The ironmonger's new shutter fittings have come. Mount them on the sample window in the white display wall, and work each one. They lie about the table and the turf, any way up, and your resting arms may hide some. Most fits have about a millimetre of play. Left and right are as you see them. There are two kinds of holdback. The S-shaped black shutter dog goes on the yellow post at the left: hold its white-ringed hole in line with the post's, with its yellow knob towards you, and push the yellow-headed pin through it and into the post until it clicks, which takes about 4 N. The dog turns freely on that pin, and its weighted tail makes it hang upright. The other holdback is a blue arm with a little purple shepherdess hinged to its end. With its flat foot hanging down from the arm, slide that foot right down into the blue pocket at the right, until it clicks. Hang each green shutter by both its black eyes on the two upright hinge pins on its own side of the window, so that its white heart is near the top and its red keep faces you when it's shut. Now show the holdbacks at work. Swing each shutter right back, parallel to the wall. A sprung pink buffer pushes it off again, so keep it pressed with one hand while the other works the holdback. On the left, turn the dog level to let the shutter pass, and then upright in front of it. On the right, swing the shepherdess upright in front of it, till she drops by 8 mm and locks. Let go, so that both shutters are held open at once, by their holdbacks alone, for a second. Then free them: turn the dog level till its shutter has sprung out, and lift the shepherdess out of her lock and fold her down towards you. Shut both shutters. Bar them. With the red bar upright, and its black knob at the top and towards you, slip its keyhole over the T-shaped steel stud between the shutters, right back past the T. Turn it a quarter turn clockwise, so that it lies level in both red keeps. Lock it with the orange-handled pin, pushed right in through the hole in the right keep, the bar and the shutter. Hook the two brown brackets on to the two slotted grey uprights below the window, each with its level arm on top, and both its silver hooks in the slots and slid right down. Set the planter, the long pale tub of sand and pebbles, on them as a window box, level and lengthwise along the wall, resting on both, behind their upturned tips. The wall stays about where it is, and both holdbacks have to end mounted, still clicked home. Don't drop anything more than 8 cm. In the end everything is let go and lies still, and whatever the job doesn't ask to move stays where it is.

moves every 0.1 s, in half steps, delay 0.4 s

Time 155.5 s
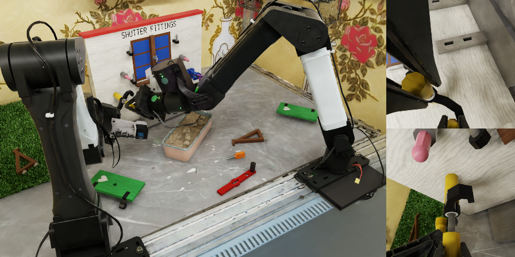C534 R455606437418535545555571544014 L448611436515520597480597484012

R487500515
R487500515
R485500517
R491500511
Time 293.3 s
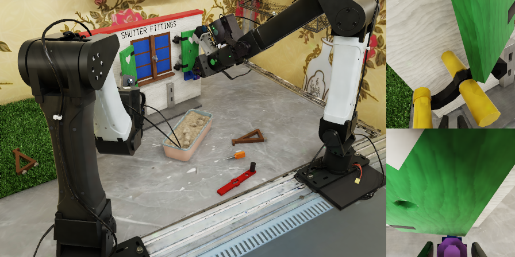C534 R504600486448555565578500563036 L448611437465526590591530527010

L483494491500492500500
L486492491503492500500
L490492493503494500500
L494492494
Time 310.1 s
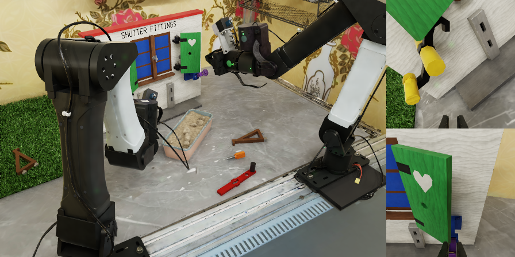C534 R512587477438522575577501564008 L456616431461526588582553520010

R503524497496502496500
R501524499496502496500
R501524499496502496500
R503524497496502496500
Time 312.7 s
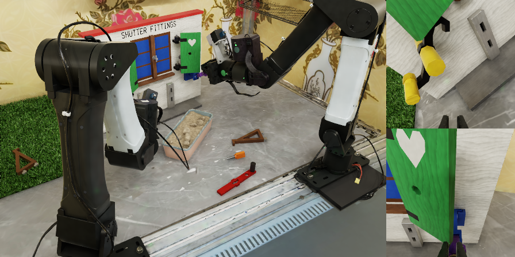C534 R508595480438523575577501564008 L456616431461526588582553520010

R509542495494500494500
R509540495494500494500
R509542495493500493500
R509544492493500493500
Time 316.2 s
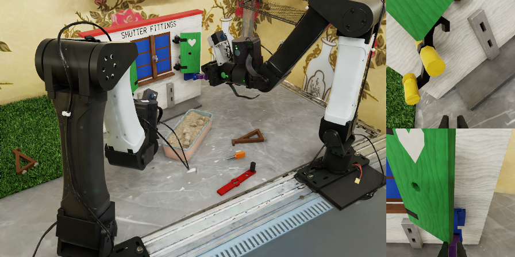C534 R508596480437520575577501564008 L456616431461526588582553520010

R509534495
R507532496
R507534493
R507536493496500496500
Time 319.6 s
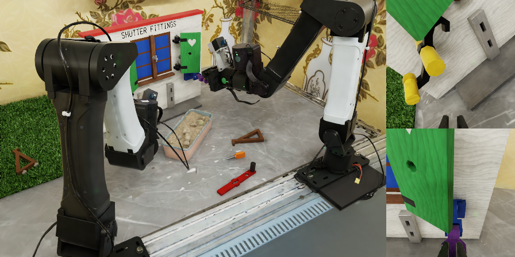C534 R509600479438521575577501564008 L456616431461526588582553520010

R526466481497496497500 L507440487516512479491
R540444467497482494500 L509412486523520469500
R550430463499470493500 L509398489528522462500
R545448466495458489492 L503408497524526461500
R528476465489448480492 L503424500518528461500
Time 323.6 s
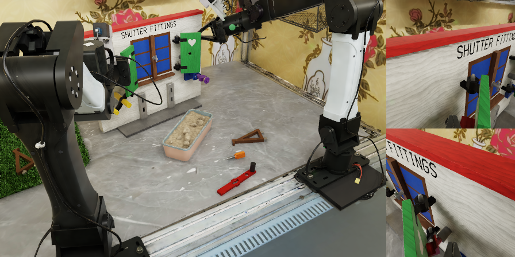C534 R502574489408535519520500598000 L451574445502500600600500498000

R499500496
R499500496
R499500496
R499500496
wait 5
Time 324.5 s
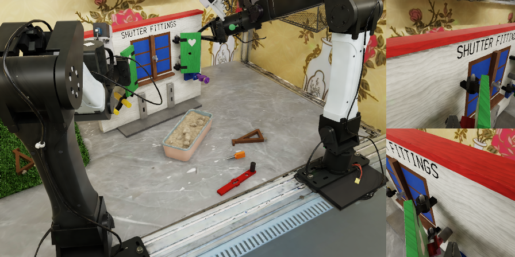C534 R502574489408535518520500598000 L451574445502500600600500498000

R503502477 L524500496
R507502455 L548500490
R503502434 L564500492
R502492426 L571500493
R489480436508506503500 L558500503500494500500
R479482446508508503500 L549500514500490500500
R467490460506512503500 L542500532500488500500
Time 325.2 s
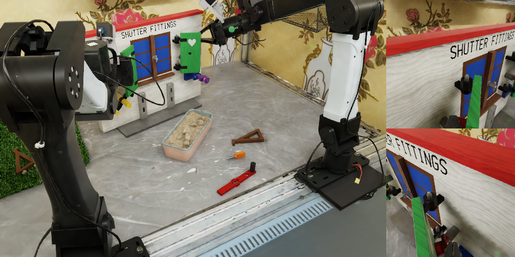C534 R502576483408536515517503598000 L457574445505500600600500495000

R458494471504514502500 L537502545500486500500
R452494488504516502500 L524506554500486500500
R449492499504518502500 L516506557500486500500
R449492519504518502500 L500504558500486500500
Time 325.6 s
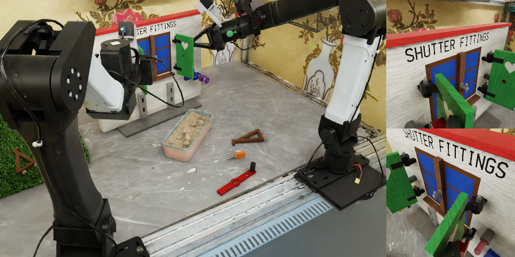C534 R498574473407535513515502599000 L467573446505500600600500495000

R450492534504518502500 L492502552499488501500
R464490537506518503500 L491504539497490500500
R472490538506516503500 L489508529497492500500
R478488535506514503500 L487512524496494501500
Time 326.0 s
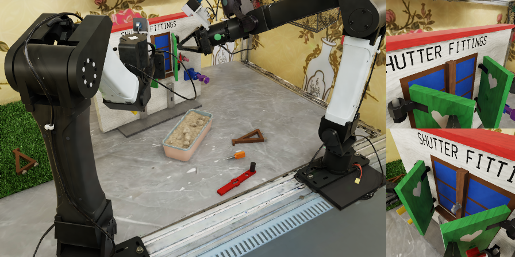C534 R487575466408536514516503599000 L471573457501499600600500499000

R478486535506512503500 L484514524496494501500
R485488531507510502500 L483514519496494501500
R488490528507510502500 L485512517
R491492528507510502500 L487512512
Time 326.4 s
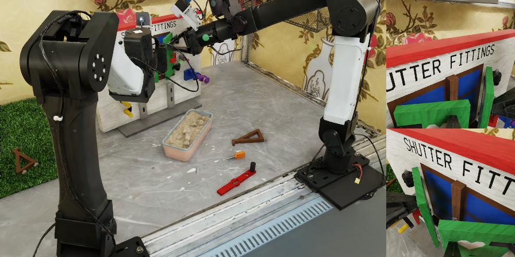C534 R482575469409536518520503598000 L471572462499498600600500501000

R491494528504508502500 L487512512
R491494528504508502500 L486512514
R494492528504508502500 L488512514
R498492524504508502500 L494512508
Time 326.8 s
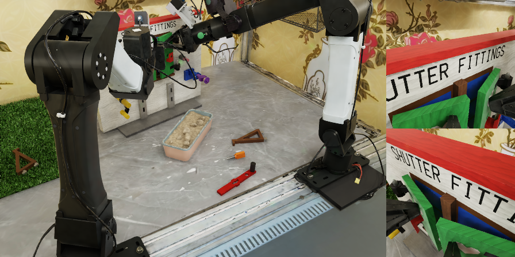C534 R479574472409536520522502597000 L469572465497499600600500503000

R501494521504508502500 L498512504
R504496518504508502500 L501512501
R504496518504508502500 L501512501
R504496518504508502500 L501510501
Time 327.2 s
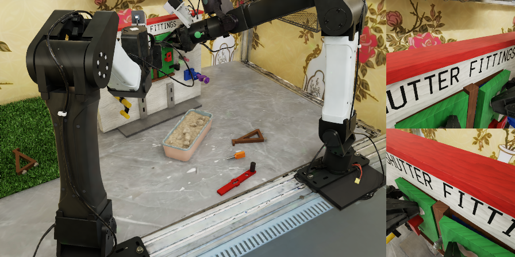C534 R477574474409535520523502597000 L467572467495499600600500505000

R504496518506508500500 L501510501
R504496518506508500500 L501512501
R504496518506508500500 L501510501
R502496517506508500500 L501510501
R502496517504508502500 L501510501
R502496514504506502500 L501510501
R501496513504504502500 L501510501
R501496513 L501510501
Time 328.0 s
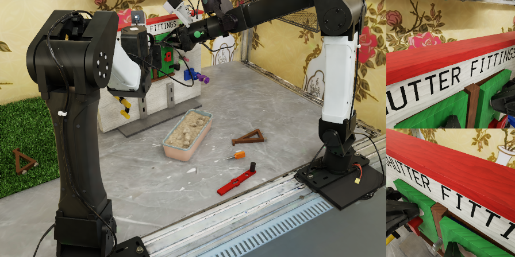C534 R477574474409535521523502597000 L467573467495499600600500505000

R501496513 L501508501
R503496511 L500506500
R503494511504504502500
R501494510504504502500
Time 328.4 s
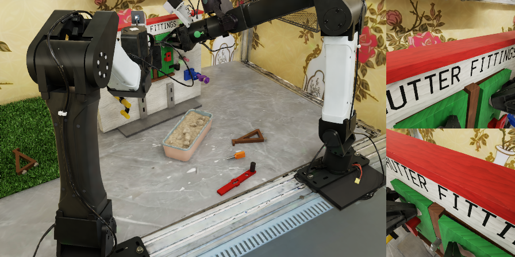C534 R477574475409535522524502597000 L467573467495499600600500505000

R501494510
R503494511504504502500
R503494511504504502500
R503494511504504502500
R503494511504504502500
R503494511504504502500
R501494510
R500494506
R498496504
R500496503
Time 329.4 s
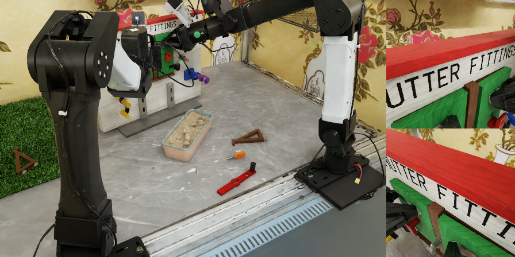C534 R477574475409535522524502597000 L467573468496500600600500504000

R500496503
hold
hold
hold
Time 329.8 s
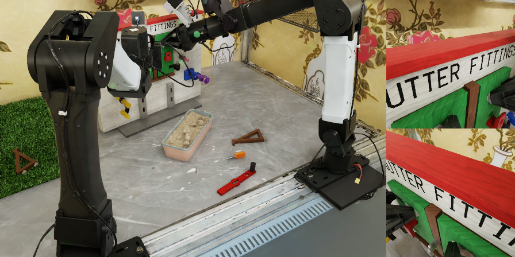C534 R477574476409535524525501597000 L467573468496500600600500504000

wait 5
R517494498 L503502483
R533488494 L508502465
R547484488 L510500449
R561480483 L507476441507500499500
R563496456493502490538 L506486431510508499500
R558516431486504483538 L509492422516518496500
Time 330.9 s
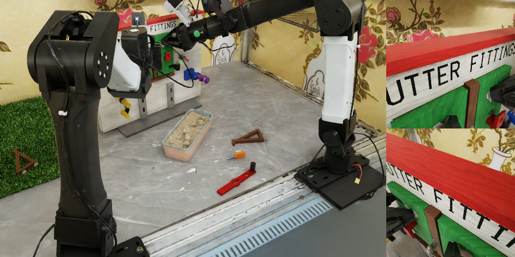C534 R477574476409535524526501597000 L467575467496501600600500504000

R551536423481506477524 L512488425520522495500
R553552422477510470500 L514476428526532495500
R557562421474514467500 L506464431533536494500
R558562431475516468500 L504456438533534494500
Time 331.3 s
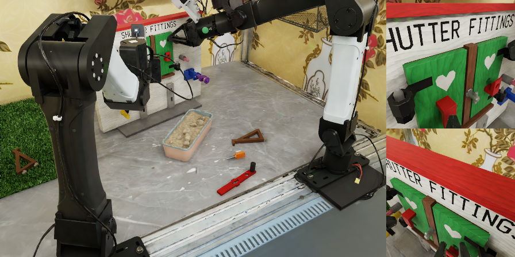C534 R484570475410535527528500596025 L467582458497506600600501503000

R565564429474518467500 L503454442534538495500
R565562429474518467500 L503452445534542498500
R564560434475516468500 L500456450531540498500
R567562428474518467500 L509460466527530499500
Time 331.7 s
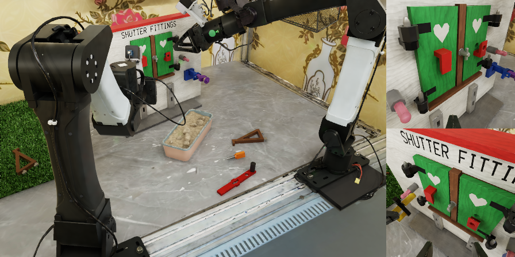C534 R490574465415546527531503595037 L466591447508507599600500492000

R571564427474520464500 L523464481520524500500
R568562432475518465500 L524468488516516499500
R572564431475518465500 L516470490513510499500
R577566430474520464500 L510476490510506499500
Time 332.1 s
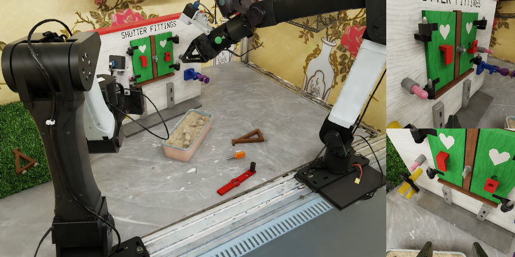C534 R496579455423558527538507592037 L462590439521498598598499479000

R572564431477520467500 L509478492508506500500
R575562428477520464500 L507480493508504500500
R579562430477522464500 L507480493508504500500
R577558435478520466500 L506480494508504500500
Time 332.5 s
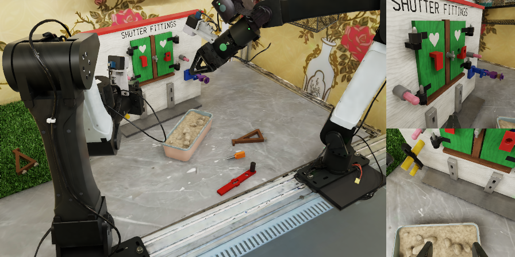C534 R502585446434570526545510589037 L464588438528494596596500472000

R582560433477520464500 L506480494507504499500
R584560431478522463500 L506480494507504499500
R581556434480520464500 L506482494507504499500
R584556431480520464500 L506482494507504499500
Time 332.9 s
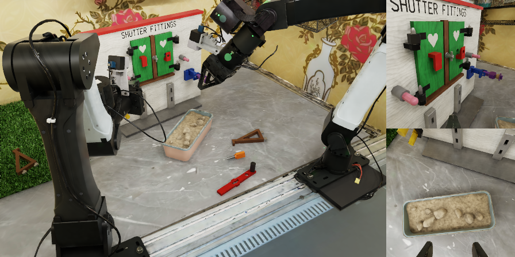C534 R508591435445581522551511585037 L464588438528494596596500472000

R588556433478522463500 L506480494508504500500
R584552437480522464500 L506480494508504500500
R585552436481522463500 L506480494508502500500
R589554434481522460500 L506482494507502499500
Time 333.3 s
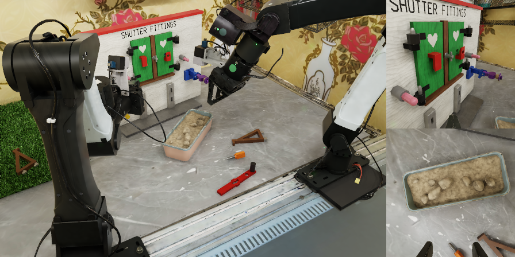C534 R514597426458589518558512581037 L465588438528494596596500471000

R586554440483520461500 L503482494507502499500
R586554443483520461500 L503482494507502499500
R582552447483520461500 L504482496507502499500
R578550448484518463500 L506482494507502499500
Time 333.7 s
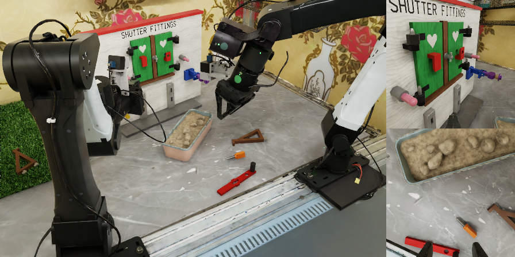C534 R520602416470595511565512576037 L465588438529493596596500471000

R575546454484516466500 L504482496507502499500
R566536465488512470500 L503482494507502499500
R560536473489510474500 L504482496507502499500
R554536479492508477500 L506482494507502499500
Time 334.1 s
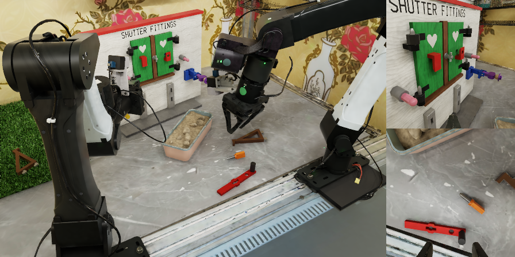C534 R527608407482598506571509570037 L465588438529493596596500471000

R554538481492506477500 L506482494507502499500
R550534483493506479500 L503482494507502499500
R544532483493504481500 L503482494507502499500
R544530483495504483500 L504482496508502500500
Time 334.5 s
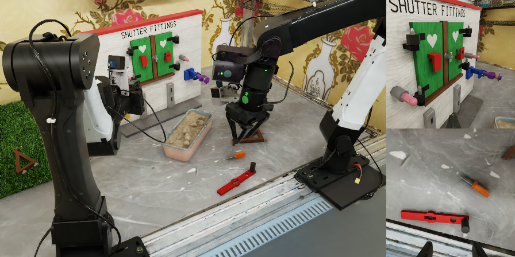C534 R530611403488599502574508567037 L465588438529493596596500471000

R544532483495504483500 L504482496508502500500
R543528487496504482500 L504482496507502499500
R541522491498504483500 L504482493506502500500
R538518494496502484500 L504482493506502500500
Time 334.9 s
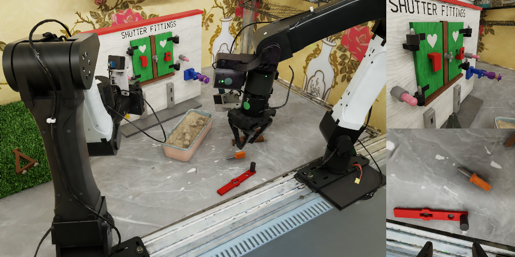C534 R532614401491600501576506565037 L465588438529493596596500471000

R538514494498502486500 L503482494506502500500
R538514494498502486500 L503482494506502500500
R541516494498502486500 L506482494506502500500
R541516494498502486500 L504482496506502500500
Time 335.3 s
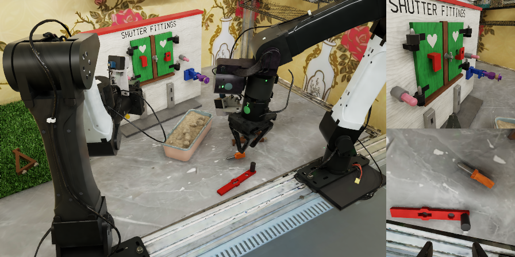C534 R532616400492600500576506564037 L465588438529493596596500471000

R541516494496500484500 L504482496506502500500
R541514494498500486500 L504482496506502500500
R540512495498500486500 L504482496506502500500
R540512495499502484500 L506482494507502499500
R540512495499500484500 L504482496506502500500
R540512495498500486500 L503482494506502500500
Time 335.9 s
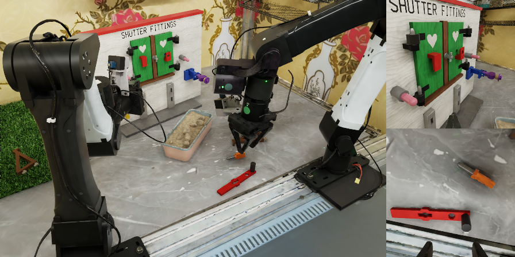C534 R532616400492600500577506564037 L465588438529493596596500471000

R540512495499500484500 L503482494506502500500
R500500500500500500500 L500500500500500500500
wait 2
R513502499
R520504500500500492500
R521504499500500492500
R521504499500500492500
R521504499500500492500
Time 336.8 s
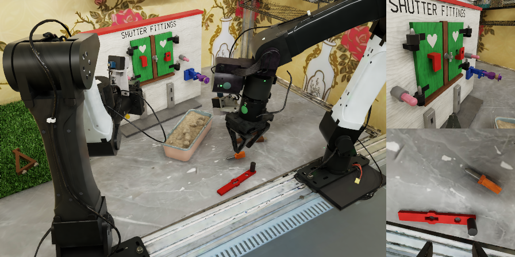C534 R530615400489599500576509564037 L465588438529493596596500471000

R521504499500500492500
R520504500500500492500
R520504500500500492500
R517502500500500494500
R514502500
R514502500
R514502500
R514502500
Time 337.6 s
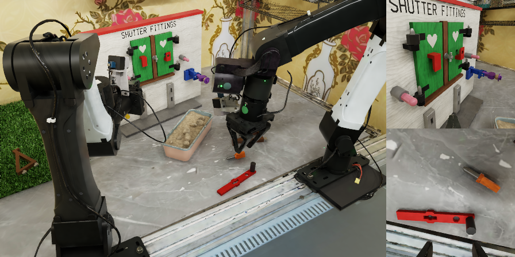C534 R531616400490599500576508564037 L465588438529493596596500471000

R514502500
R514502500
R513502499
R510502499
R507502499
R506502500
R506502500
R506502500
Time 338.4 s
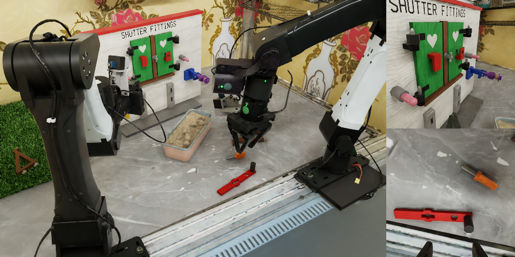C534 R531616400491600500577507564037 L465588438529493596596500471000

R506502500
R506502500
R506502500
R504502499
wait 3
R496500501
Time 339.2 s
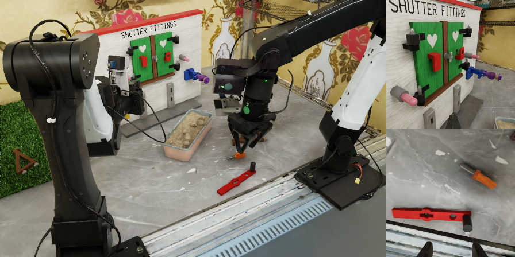C534 R532616400492600500577507564037 L465588438529493596596500471000

R486498500500500506500
R482496501501500507500
R482496501500500506500
R483498502
R484498501
R484496501
R484496501
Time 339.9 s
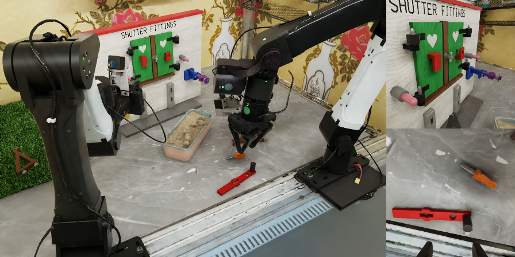C534 R532616400491600500576507564037 L465588438529493596596500471000

R484498501
R484498501
R484496501
R484498501
R484498501
R484498501
R484496501
R484498501
R487498501
R487498501
R487498501
R487498501
R487498501
R487498501
R489498503
R490496501
R490496501
R492494500
R492494500
